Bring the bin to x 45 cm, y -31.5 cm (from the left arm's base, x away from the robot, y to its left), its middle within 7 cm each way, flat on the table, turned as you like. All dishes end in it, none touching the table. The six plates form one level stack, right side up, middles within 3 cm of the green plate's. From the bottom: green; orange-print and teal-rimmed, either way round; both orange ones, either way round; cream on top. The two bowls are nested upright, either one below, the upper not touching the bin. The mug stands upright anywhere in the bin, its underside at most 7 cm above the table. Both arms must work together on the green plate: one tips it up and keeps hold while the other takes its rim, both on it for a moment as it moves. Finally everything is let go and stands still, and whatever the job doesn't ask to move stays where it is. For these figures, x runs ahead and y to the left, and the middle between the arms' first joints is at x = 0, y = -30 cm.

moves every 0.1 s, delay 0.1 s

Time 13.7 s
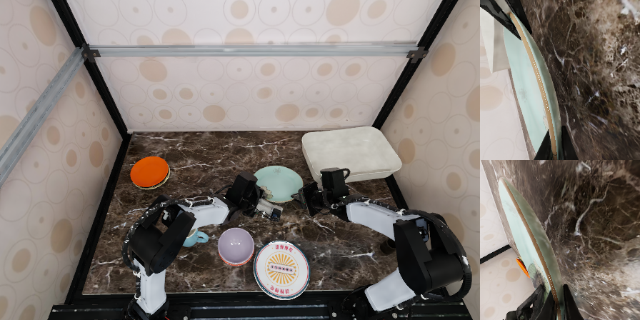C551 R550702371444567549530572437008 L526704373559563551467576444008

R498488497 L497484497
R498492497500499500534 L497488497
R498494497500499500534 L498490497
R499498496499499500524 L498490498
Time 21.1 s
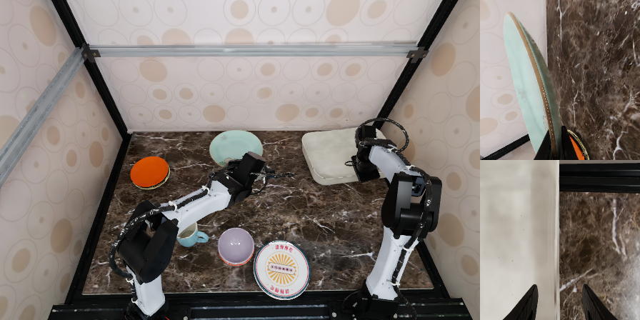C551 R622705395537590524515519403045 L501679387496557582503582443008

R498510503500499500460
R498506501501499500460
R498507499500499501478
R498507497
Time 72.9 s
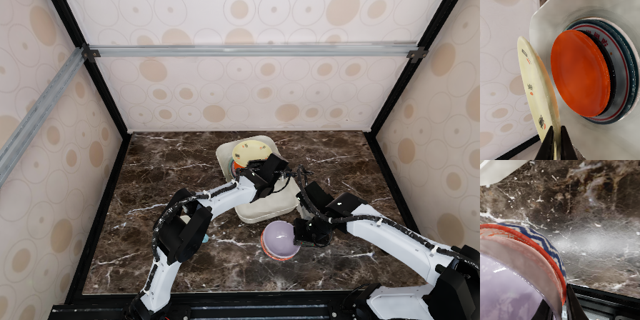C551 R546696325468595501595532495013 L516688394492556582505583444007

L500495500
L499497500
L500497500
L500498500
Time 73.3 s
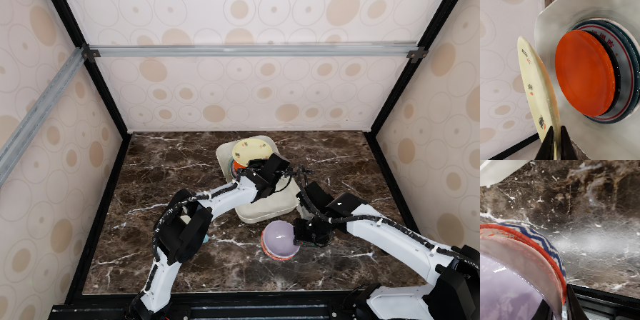C551 R546696325468595501595532496013 L516687394491555583506584445007

L501498500
L501498500
L501498500
L501498500
L501498500
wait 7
L502514502500501500493
L503528504500502500493
L504543506500503500493
L503560506498504501493
L501557504496504503493
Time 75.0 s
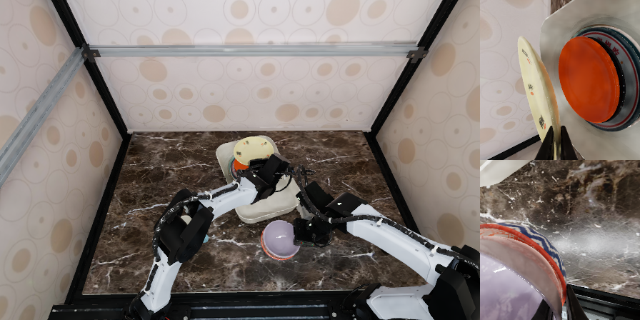C551 R546696325469595501595531496013 L518688396493552585508585448007

L499548502496503503493
L499535502498502501493
L499529502
L498533501
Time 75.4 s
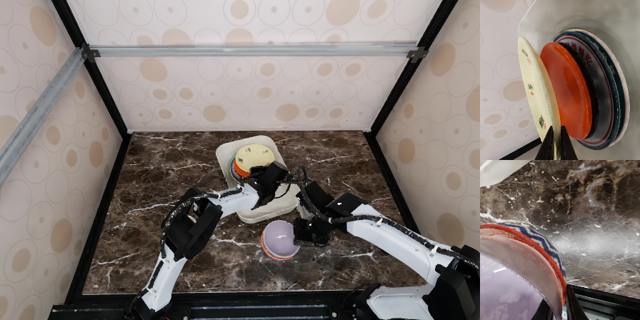C551 R546696325469595501595531496013 L519697396494553585506585447007

L496534499497501503493
L494532498496501503493
L494526499496501503514
L494522499496501503513
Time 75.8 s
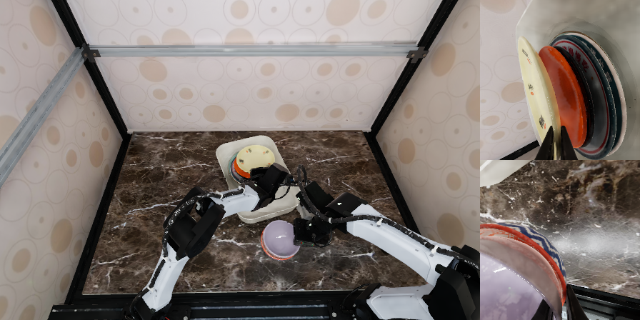C551 R546696325469595501595531496013 L520700397495552585507585448008

L495520496496501503521
L494519493496501503511
L495515488496501503514
L493513485496501503508
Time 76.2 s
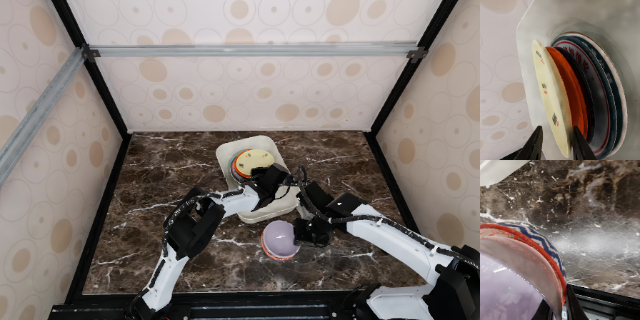C551 R547696325469595501595531495013 L520700397495552585507585448031

L494504478496501503500
L495493472497500502500
L492483473496497496500
L487480477494494490500
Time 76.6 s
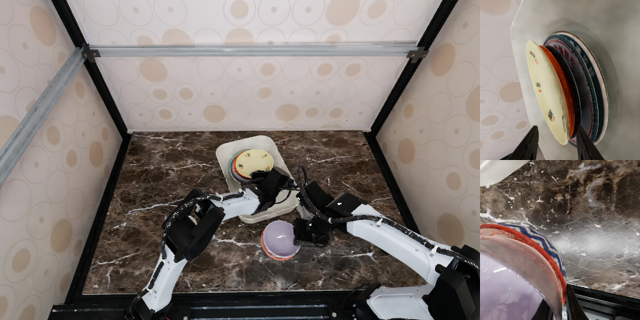C551 R547696325469595501595531495013 L521699392496553584505585447037

L476484479490491485500
L471492476487491483500
L464499472485491481500
L457503470484490480500
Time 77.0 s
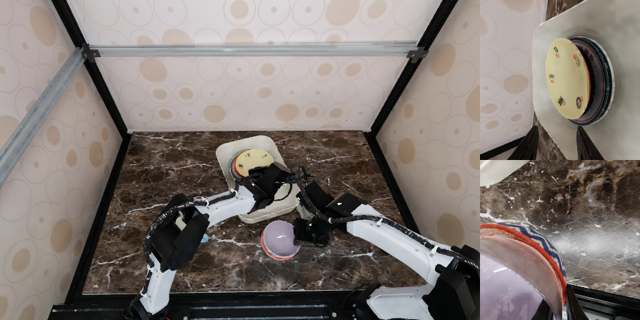C551 R547696325469595501595531495013 L518688387500555583523581446037

R498494505 L454507469484491480500
R496488509 L455509468485492481500
R495486511 L465513472487494485500
R493480517 L467515472487495486500
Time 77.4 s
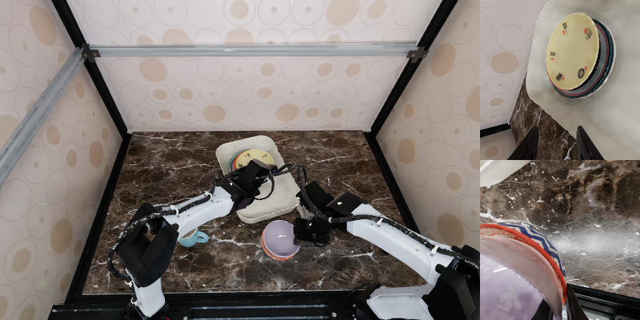C551 R546696325469595501595531495013 L507683381504561579542571443037

R493478520 L466517471487495485500
R494479519 L464519471487495487500
R494479520 L461516470488495486500
R495480520 L463515470488496485500
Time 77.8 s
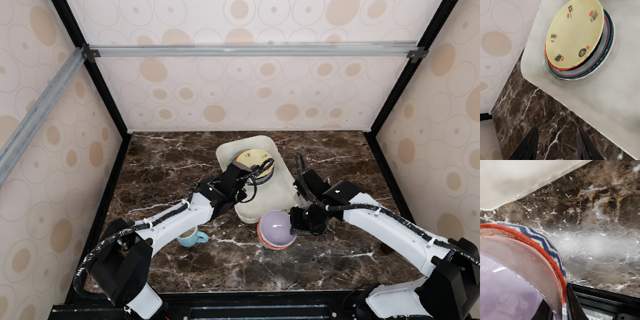C551 R543689331468595503594533496013 L496681373509565575558558443037

R495481520497500498490 L463518469488496486500
R494483522 L463519468488496485500
R493484523 L465520467487497485500
R494486523 L465522466487498485500
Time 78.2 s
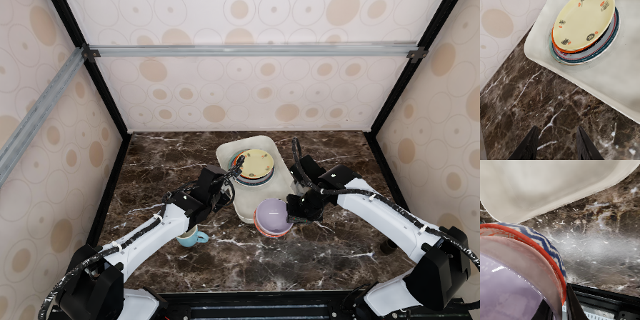C551 R540683338468595503595532495013 L484680366515566574570545445037

R493489524 L466523466487498485500
R493492525 L467525464487499485500
R492494525 L469527464486499485500
R492498526 L470528464486500485500
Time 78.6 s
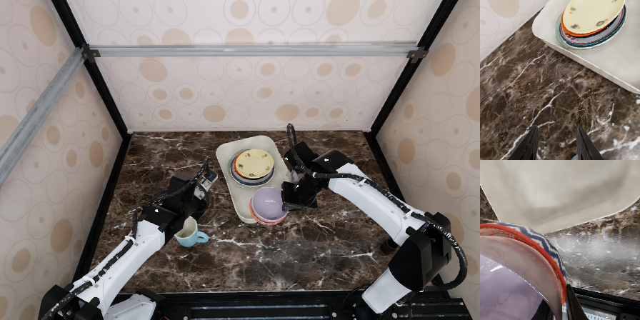C551 R538680345469595503595531494013 L472680360520566572579533448037

R491501526 L472529464485501484500
R491502525 L474530463485501484500
R489508528 L476531463486503483500
R488512528 L480532464487505484500
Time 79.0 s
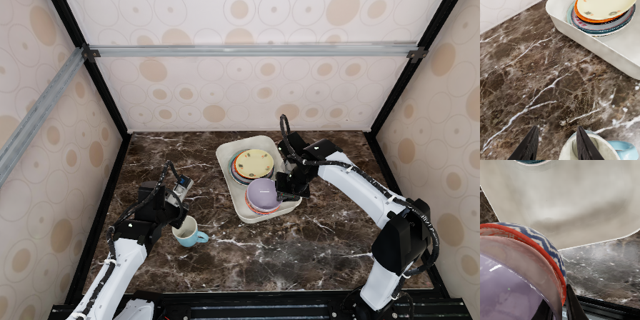C551 R534680354469595502595531494013 L459681353524567571587518454037

R490511523 L489530469488506486500
R492513519 L504525476490509490500
R492511518 L513521482492509493500
R492510518501498502490 L514518485493508494500
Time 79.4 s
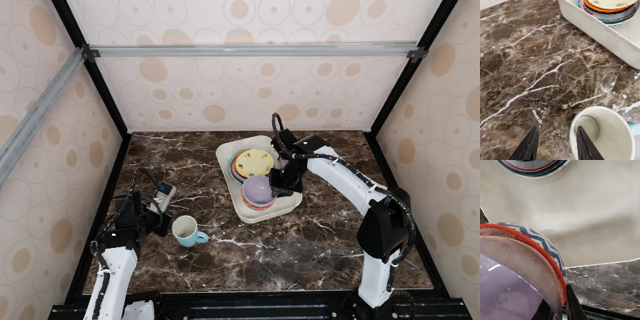C551 R531685361471596500596529494013 L449684347529568568590506456037

R492509518501498503490 L511518487493506495500
R494505515501499503490 L509519487493506496500
R494504513 L509519488493505496500
R494503512 L507516489494504497500
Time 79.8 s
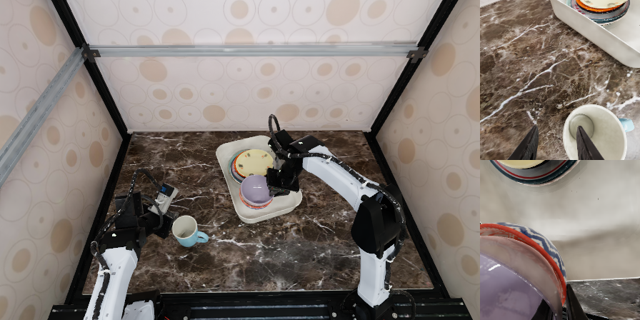C551 R530689364471596500596529494013 L451686346533568566588503453037

R494504512 L505511493496503498500
R494505512 L502505497
R494506512 L501503499
R494505511
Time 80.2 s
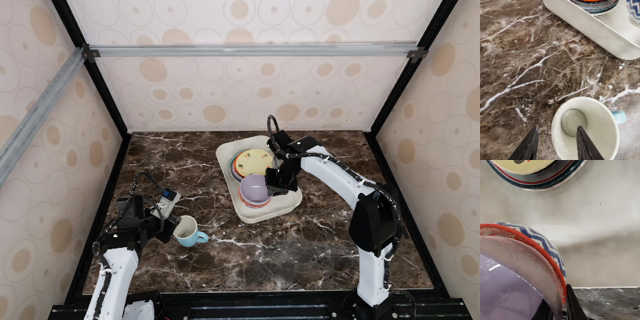C551 R529690365471596501595529494013 L453689343536570562586500450037

R495502510
R496499508
R496498507
R497497507
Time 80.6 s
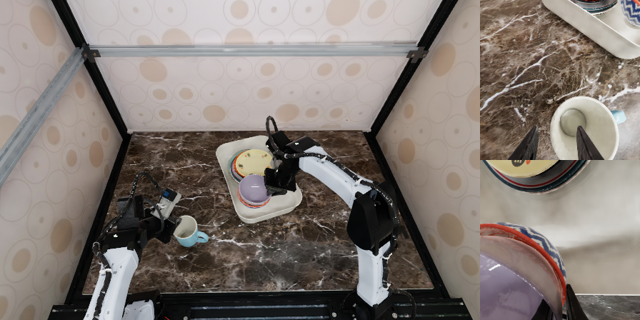C551 R528692366471596501595529494013 L453689343537570561586499449037

R497498507
R498499505
hold
hold
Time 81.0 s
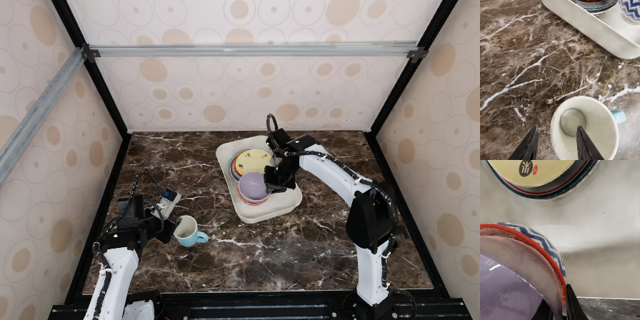C551 R528691368469595502595531495013 L453689343537570561586499449037

R499500498
hold
hold
hold
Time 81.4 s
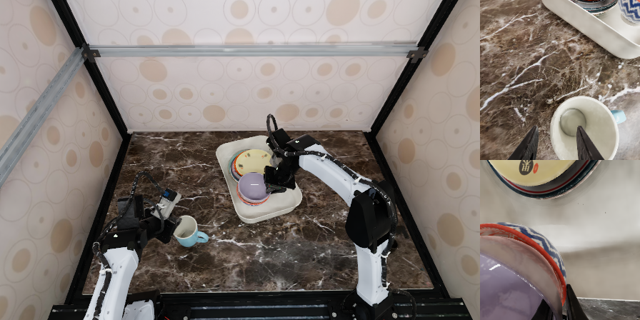C551 R528692368469595501595531495013 L453689343537570561586499449037

hold
R500513499 L498512504
R500527499 L497524506
R500539500 L497532506
R501546499 L498529507
R499537501 L499513509505500500500
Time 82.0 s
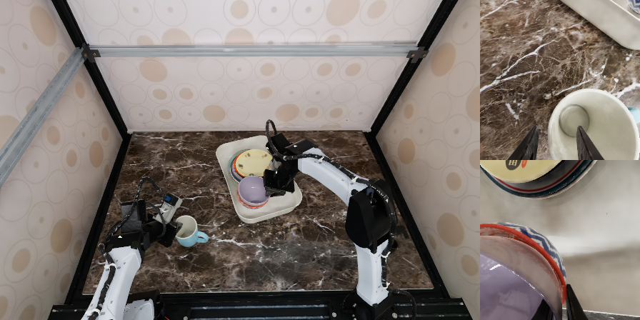C551 R528696368469595500595531495013 L453697343537572559587497450037

R498529503 L499503508505500501500
R498522503 L499499505503500501463
R499519502 L499499503502500501463
R500516500 L499501501500500501483
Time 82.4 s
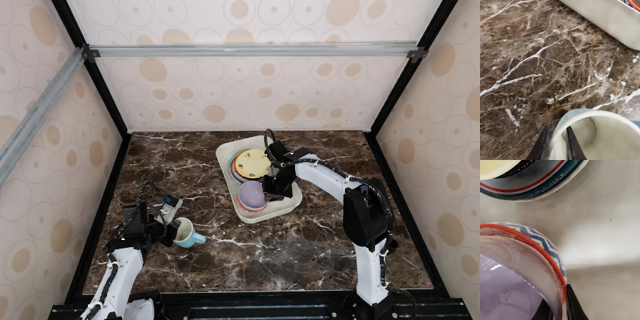C551 R528705368469595500595531495013 L453700345537570562587498450017

R501514498 L499503499499500501484
R502511498499500499516 L499503499499500501484
R502510497499500499516 L499503499
R503510496499500498514 L499503499
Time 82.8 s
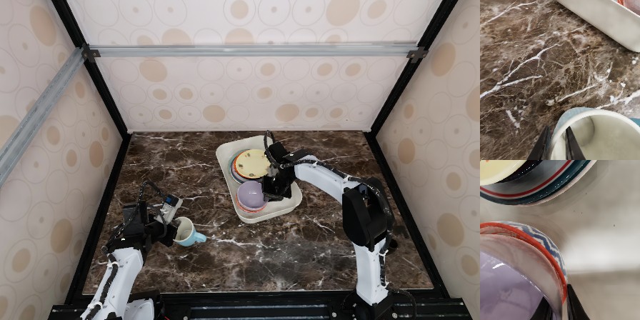C551 R526706369467594501594533496021 L453700345537569562587499450016

R507512495498500496500 L499503499
R508512494498500495500 L499503499
R508512494498500495500 L499503499
R507510495498500496500 L499499499
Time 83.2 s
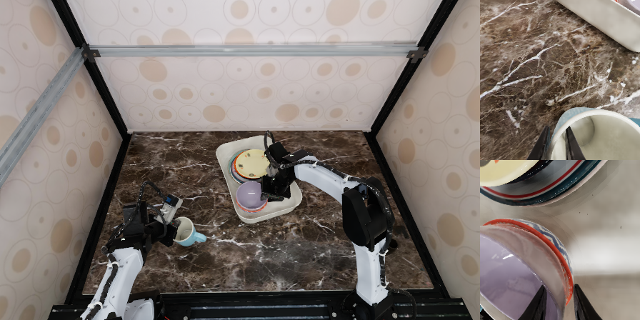C551 R526707369465594501594535496028 L453700345537569562587499450016

R506507498499501496500 L499495499
R508494499 L507482503499503501490
R510484498 L515468507499506501490
R512472498 L529453516500509501490
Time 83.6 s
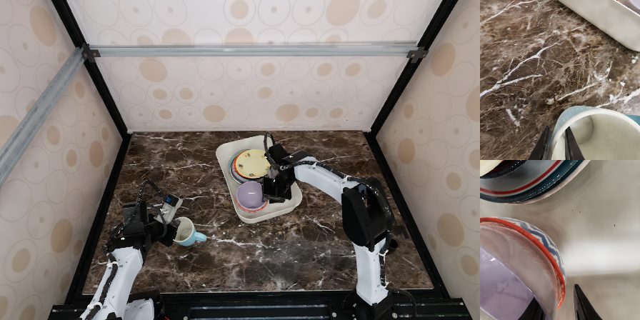C551 R527708368468595501595532495028 L453699344537571560586498450015

R514460498 L541440525503511499487
R520455497501500501532 L543441527505509498487
R526455492502500501532 L539449525504505497487
R529456488502500501517 L535457521503503497490
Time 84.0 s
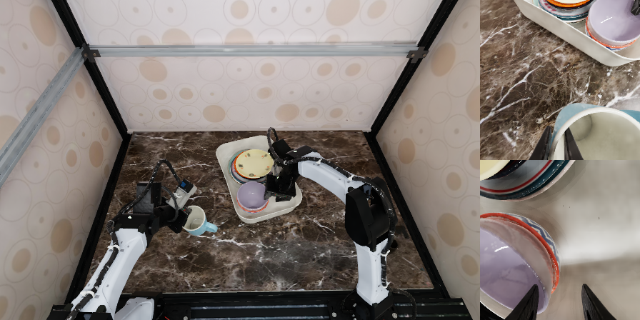C551 R532703368470595499595530494051 L464687350543572554579500439014

R521466489 L525467516502501497490
R525475485 L526464519504500497490
R530481482 L530461521504501497490
R537479479 L538456525505502496490
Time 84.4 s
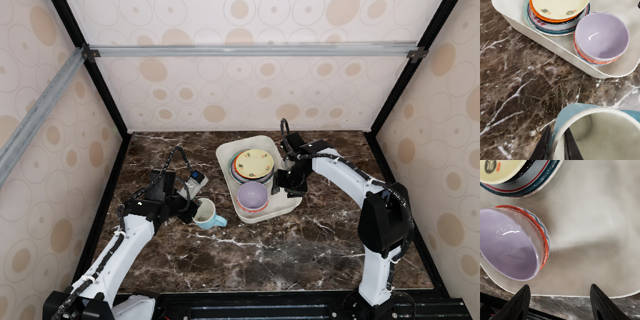C551 R539694366470595501595530495059 L472682353544574551577498436014

R528478484 L530459522506501496490
R526477484502498502500 L529460521506501495490
R528481482501498502500 L532461521505501496490
R534483478 L539458525505503496490
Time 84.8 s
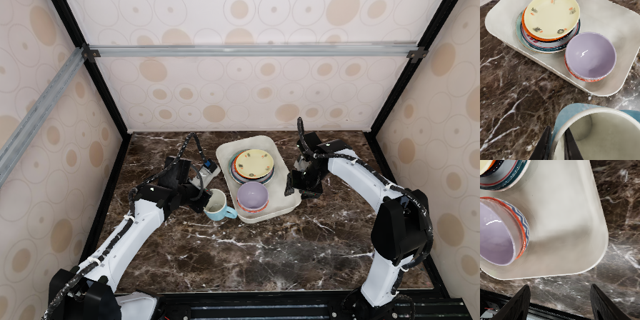C551 R549691363471596502595529494059 L481676358545574549575498433014

R526484483 L533462521506502495490
R525483482500498503500 L532461520507501495490
R526484480500497503500 L533462520506501495490
R532484476499498503500 L541458525506503495490
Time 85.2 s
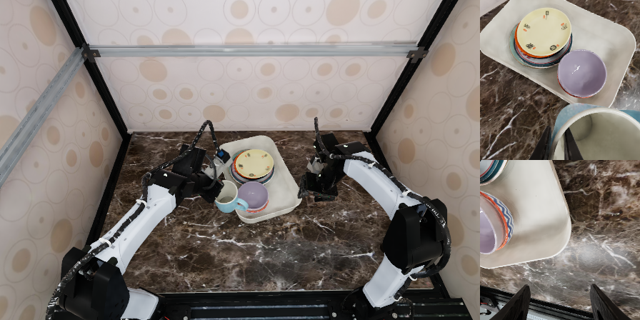C551 R560688359471596502596529494059 L490672363547575547572498431014

R525485481 L534461521506502495490
R524485481500498503500 L533462520506502495490
R525487479499497503500 L535464519505502495490
R530487476499497503500 L542463523505504495490
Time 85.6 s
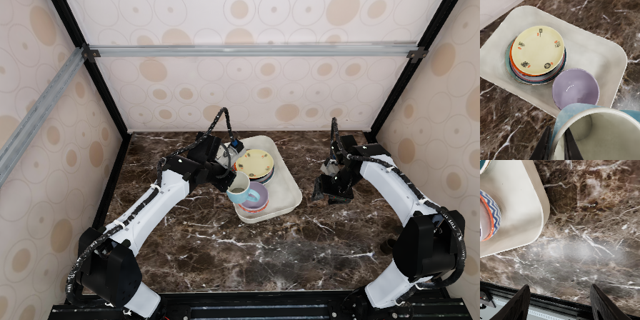C551 R570686355471596502595529494059 L499667369548575546570499428014

R524487480499498502500 L535466519506503494490
R518488481499497503500 L535470518505503494490
R515489481499496503500 L537472518505504495490
R519490480499497503500 L545471524505505495490
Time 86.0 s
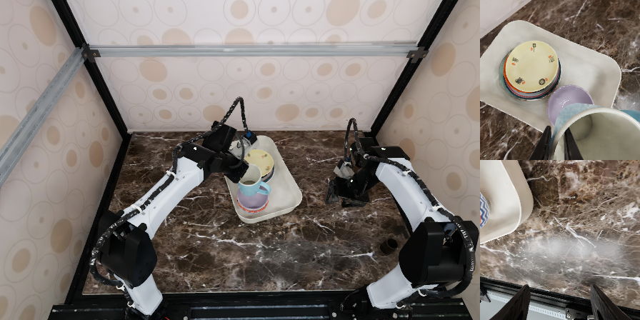C551 R579684352471596502595529494059 L509665375550575543567498426014

R514490483499498503500 L537473518506504494490
R504491486499498503500 L534483515505504494490
R497492489499498503500 L533491514505505495490
R495493491499498503500 L541494520506507494490
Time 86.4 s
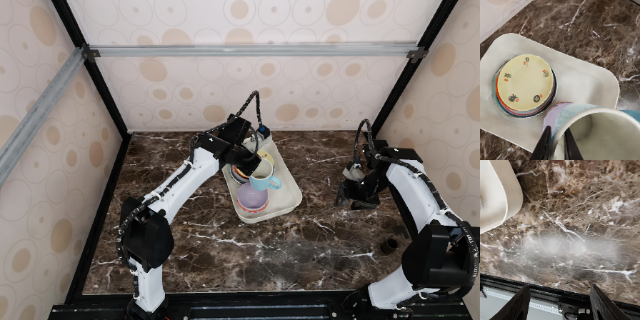C551 R585683349471596501596529494059 L518666381551575541564498423014

R495493492499499503500 L536489516506506493490
R495493492499499503500 L533493513507506493490
R495493494 L531492511508507491490
R496495496 L533492513510507490490
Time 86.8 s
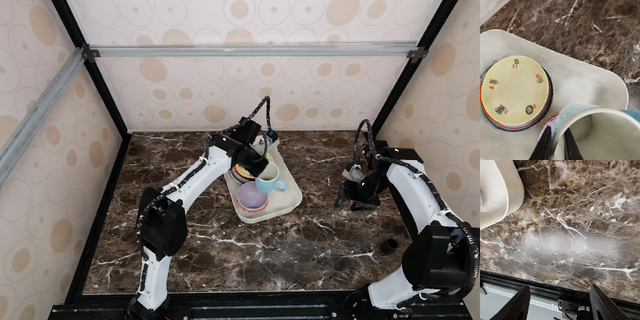C551 R584682348470595500595530495059 L524675384551578537562497421014

R498497499 L533496512509507491490
R499499501 L527492508507506492490
R499499501 L524493505506506492490
L521494503506505493490
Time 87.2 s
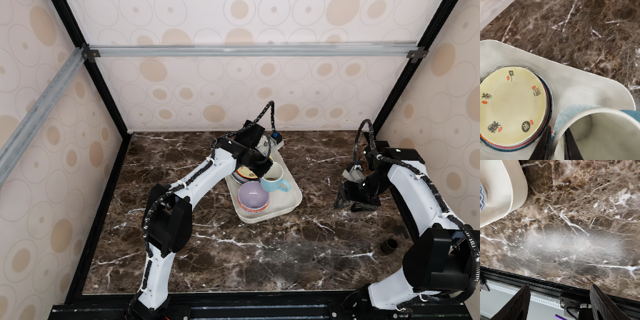C551 R584681347468595499595532495059 L529679387554575537559498419014

L520498503505505494490
L519501503504504495490
L517502502503504496490
L515504501503504496490
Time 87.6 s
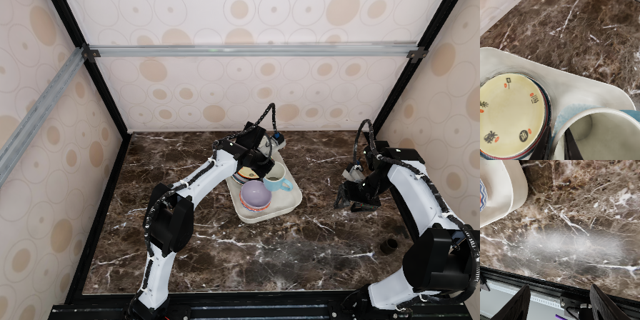C551 R584681347468595499595532495059 L531680388557573538557498418014

L514504500502504497490
R500499502 L513504499502504497490
L513502500502504497490
L513495500503503496490
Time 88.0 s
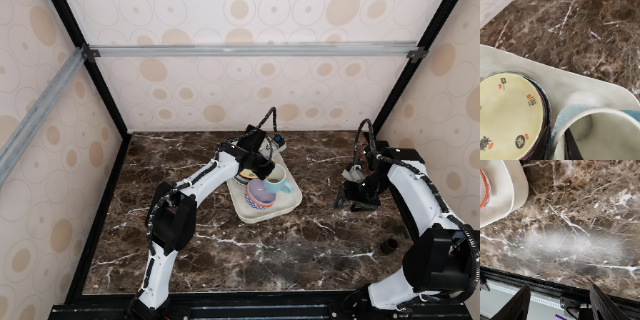C551 R583681347468595500595532495059 L532685389556574537556498417014

L514487501504503495490
L515482502505503494490
L515481502505503494490
L515481502505503494490
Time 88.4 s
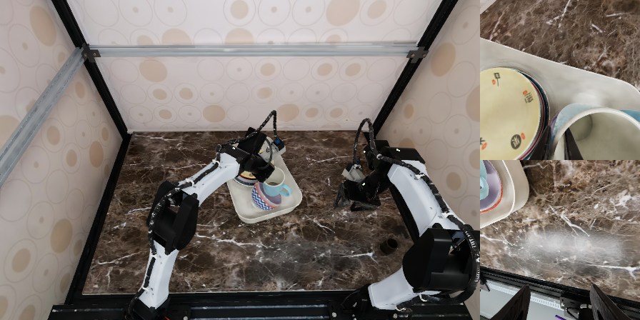C551 R583681347468595500595532496059 L531687388556575535556498417014

L514481502505502494490
L511483502505502495490
L507485503504501496490
L503487503503500497490
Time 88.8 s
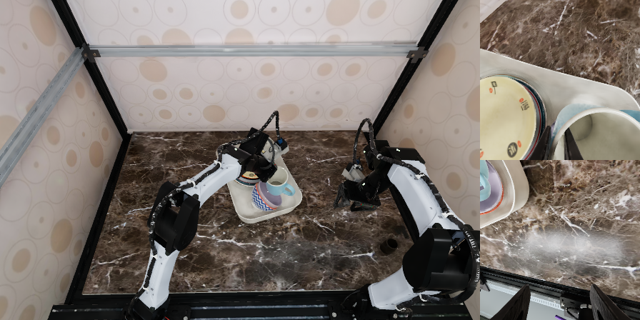C551 R583681347468595500595532495059 L534686388558573536554498416014

L501490503
L500491502
L500491502
L499493501
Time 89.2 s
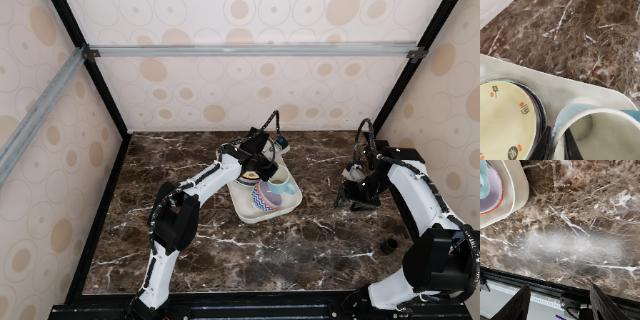C551 R583681347468595500595532495059 L535685388560571537554499416014

L499494500
L499496500
L498496500
L498496500
L498496500
L499497500
L499497500
L499497499
L499497499
L499497500
L499497500
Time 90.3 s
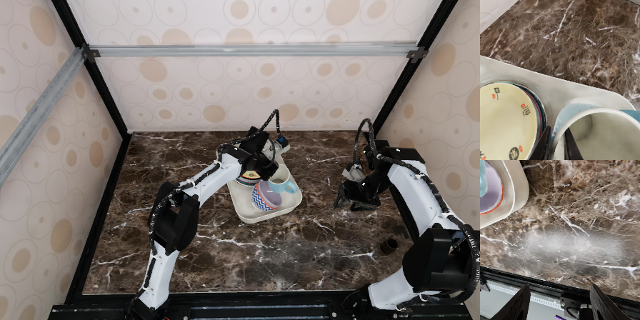C551 R583681347468595500595532495060 L535684389560571538554499416013

L499499499
hold
hold
L499502500
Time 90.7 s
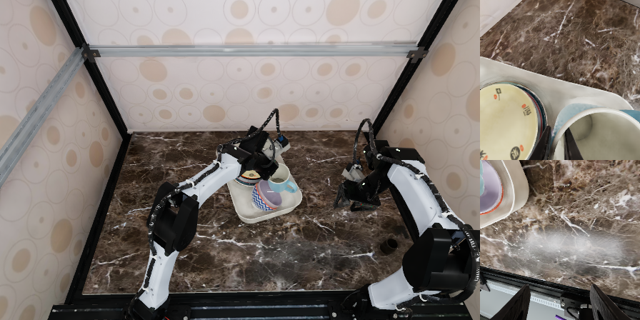C551 R583681347468595500595532495060 L535683389560570538554499416013

L499503500
L499503500
L499488499
L499473499
L499473500
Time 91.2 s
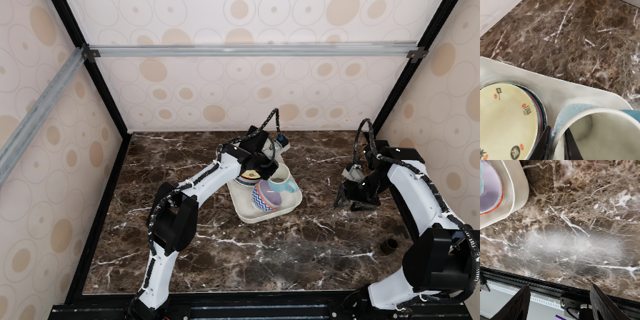C551 R583681347468595500595532495060 L535681388560571538554499416013

R494501503501499501481 L500466500
R487502505502497502481 L498469497
R483502506502496502489 L496473495496500503490
R476503509503495504500 L484479495496500503490
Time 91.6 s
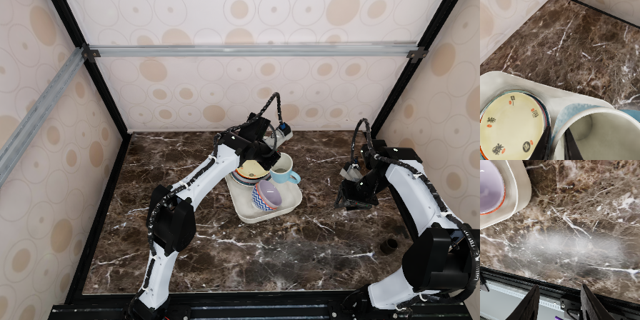C551 R581681348468595500595532498041 L536666389562567540554500416013

R471503512503494505500 L472494493495500504490
R472502512503495506500 L470511491492501505490
R472501512503495506500 L461515491494501505490
R473500512504496506500 L458515491496502503490
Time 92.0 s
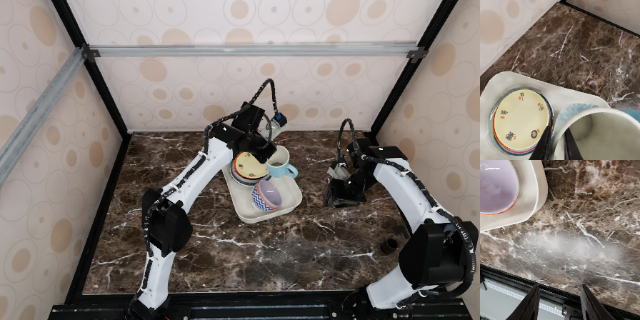C551 R574683351467594500594533505041 L530659388561568540555499417013

R470500513504495507500 L456517488498503503490
R477499511503496506500 L470512493500503501490
R477499511503496506500 L472511495501504500490
R475499511503496506500 L472511496501505499490
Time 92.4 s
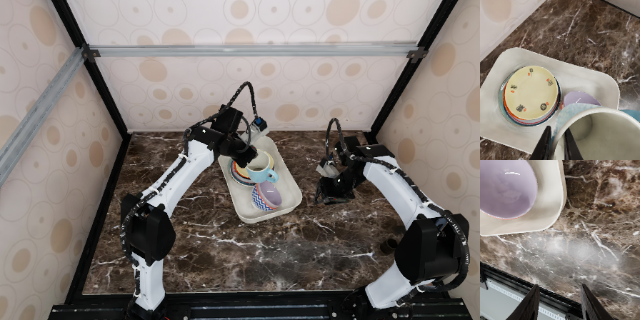C551 R567684354464593500593536512041 L515661385558571539557499418013

R470499512503495507500 L465516493500505500490
R475499510503496506500 L471514496500504500490
R476499511503496507500 L471514495500504500490
R475499511503496507500 L471514494500505499490
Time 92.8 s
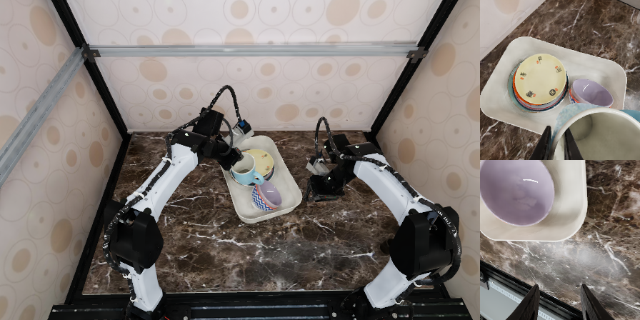C551 R560685356461592500591538518041 L503662384558571540557499418013

R470499513503494507500 L466518490499505500490
R475499510503496506500 L473516492499505500490
R475499510503496506500 L472516493499505500490
R475498510503495507500 L471517491498505499490
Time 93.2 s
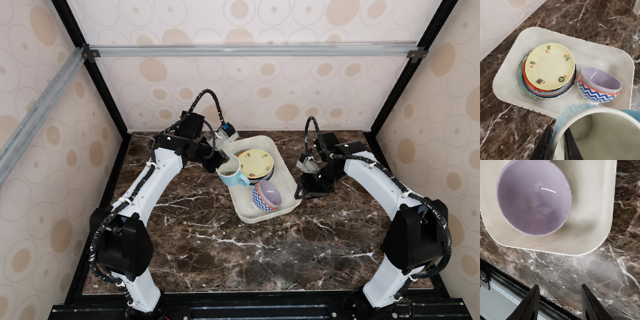C551 R552685359458591500588541523041 L492663382558570542558501418013

R470499513503494507500 L466521488497506499490
R476499510503495506500 L472520490497505500490
R472499511503494507500 L473520489496505500490
R470499512504494507500 L474521486495506499490
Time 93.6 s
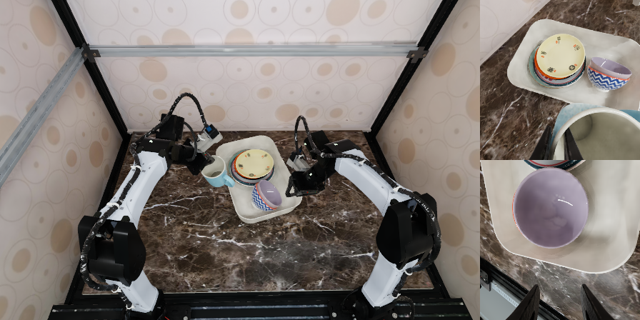C551 R546686362456590499586543529041 L480664382557569544558503419013

R469498513504493508500 L476522484494506499490
R469499512504493508500 L484521485493506499490
R472498511504493507500 L497518487493506499490
R474497511504494507500 L505517487493506498490
